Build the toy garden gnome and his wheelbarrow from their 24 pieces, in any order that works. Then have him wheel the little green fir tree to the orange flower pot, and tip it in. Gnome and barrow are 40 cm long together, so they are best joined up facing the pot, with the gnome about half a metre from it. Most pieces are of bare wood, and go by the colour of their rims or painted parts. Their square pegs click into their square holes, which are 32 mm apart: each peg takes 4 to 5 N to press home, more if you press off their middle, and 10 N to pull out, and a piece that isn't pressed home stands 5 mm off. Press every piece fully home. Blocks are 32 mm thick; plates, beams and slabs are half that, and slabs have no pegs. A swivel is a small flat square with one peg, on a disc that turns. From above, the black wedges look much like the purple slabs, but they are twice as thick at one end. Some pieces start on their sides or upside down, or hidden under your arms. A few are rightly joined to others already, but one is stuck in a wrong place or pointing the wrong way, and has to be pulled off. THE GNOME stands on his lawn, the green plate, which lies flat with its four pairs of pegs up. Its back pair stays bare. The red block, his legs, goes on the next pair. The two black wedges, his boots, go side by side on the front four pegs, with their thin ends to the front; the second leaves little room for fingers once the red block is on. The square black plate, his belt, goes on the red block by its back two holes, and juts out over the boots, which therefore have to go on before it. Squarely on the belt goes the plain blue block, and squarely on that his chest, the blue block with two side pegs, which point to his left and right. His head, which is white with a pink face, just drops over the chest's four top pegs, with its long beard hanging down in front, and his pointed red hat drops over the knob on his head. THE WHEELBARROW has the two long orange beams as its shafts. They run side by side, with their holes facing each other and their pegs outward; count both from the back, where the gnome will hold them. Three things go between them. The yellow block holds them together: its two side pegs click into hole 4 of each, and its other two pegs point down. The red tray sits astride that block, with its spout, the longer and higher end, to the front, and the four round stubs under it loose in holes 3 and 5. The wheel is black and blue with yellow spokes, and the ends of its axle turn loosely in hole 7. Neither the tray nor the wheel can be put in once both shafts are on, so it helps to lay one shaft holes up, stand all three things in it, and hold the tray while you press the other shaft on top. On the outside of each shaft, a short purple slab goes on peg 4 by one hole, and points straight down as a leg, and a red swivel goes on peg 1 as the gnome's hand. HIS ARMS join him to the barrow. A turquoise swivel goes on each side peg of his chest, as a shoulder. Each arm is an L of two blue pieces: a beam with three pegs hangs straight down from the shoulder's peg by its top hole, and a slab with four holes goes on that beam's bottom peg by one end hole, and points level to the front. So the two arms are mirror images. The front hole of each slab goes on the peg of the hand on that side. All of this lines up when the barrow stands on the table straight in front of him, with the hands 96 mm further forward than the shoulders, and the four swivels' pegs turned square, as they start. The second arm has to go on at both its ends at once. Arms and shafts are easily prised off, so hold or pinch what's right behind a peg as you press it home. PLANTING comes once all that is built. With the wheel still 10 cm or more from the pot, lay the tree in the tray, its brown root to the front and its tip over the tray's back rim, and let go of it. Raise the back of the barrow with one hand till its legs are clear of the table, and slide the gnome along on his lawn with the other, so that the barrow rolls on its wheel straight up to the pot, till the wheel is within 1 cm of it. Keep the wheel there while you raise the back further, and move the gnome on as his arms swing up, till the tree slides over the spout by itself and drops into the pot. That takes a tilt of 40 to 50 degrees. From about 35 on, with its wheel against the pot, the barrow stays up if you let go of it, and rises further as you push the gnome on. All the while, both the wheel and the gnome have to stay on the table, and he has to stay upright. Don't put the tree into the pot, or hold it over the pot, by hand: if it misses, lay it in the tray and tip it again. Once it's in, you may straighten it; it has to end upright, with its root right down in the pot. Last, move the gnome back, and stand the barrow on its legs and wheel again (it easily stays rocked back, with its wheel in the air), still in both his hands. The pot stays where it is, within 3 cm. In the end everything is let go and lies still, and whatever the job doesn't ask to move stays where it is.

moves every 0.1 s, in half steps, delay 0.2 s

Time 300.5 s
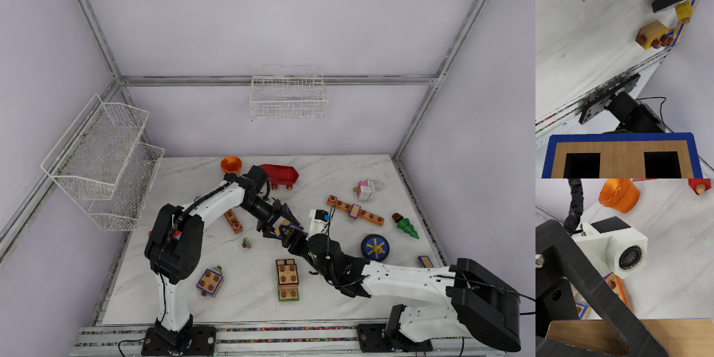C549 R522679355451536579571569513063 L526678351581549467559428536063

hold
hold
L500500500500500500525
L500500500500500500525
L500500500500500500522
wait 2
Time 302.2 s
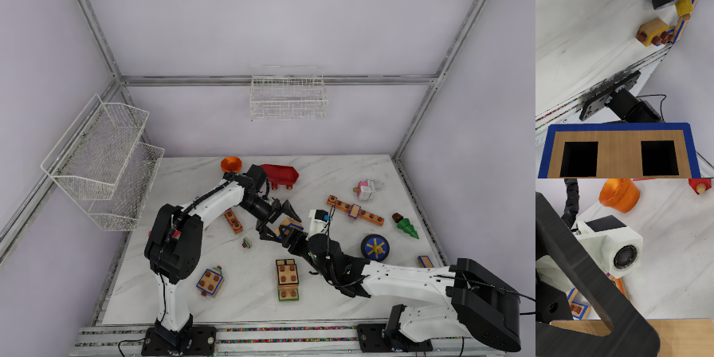C549 R522679355451536579571569513063 L525677352580549467559428536087

L443482513
L440498504512500515500
L433510499521498523500
L420510504534494532500
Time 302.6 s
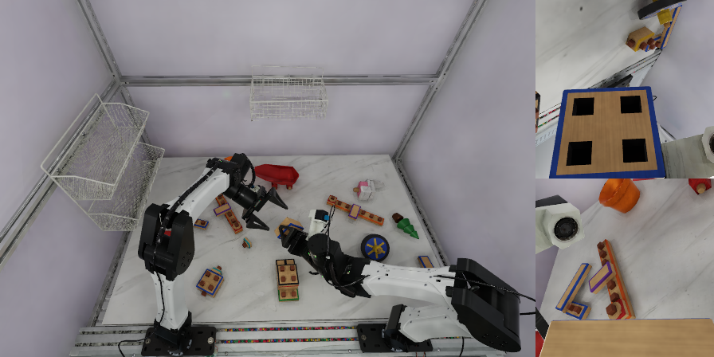C549 R522679355451536579571569513063 L514670358582550472557426535087

L410512510539490535500
R488488500491494489490 L409518514541486539500
R474474499483488476490 L412528519539486539500
R465476496474484467490 L411528526540484541500
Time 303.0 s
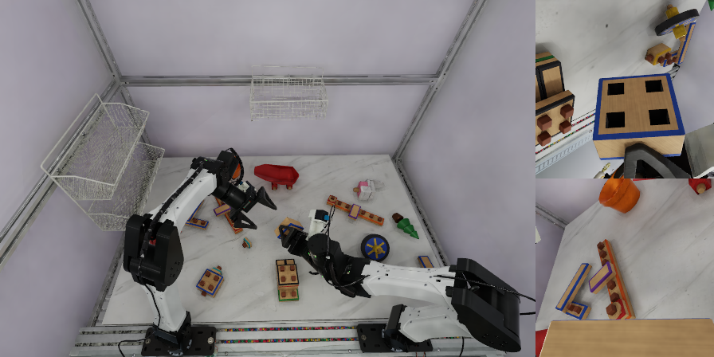C549 R522679355451536579571569513063 L505667357577562483564427526087

R472500487467482460490 L407526532542482541500
R489546475457480451490 L405522532542478541500
R500572468453480446490 L403518533542476541500
R509572461453480446490 L404512535542476541500
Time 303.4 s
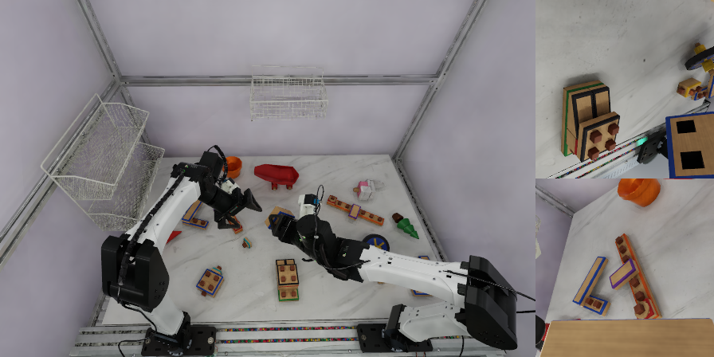C549 R514668356448545573575564514063 L492668357567575501573434519087

R512562456453480450490 L402510535542474541500
R518554451452480454490 L400508535540472543500
R522552451452482454490 L397506531540470543500
R529554446450484454490 L395500532538468542500
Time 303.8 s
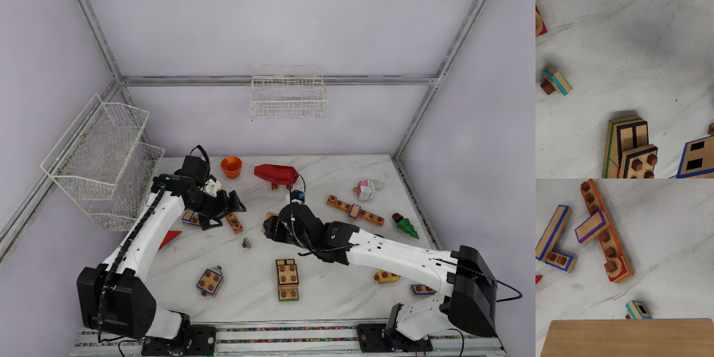C549 R511673354454568557586549510063 L480667358553582523581443516087

R535552441450484456490 L393496530538466542500
R542552434448486456490 L393492528538466542500
R546548432446486457490 L392490524536464542500
R549544429444488457490 L392486520535462540500
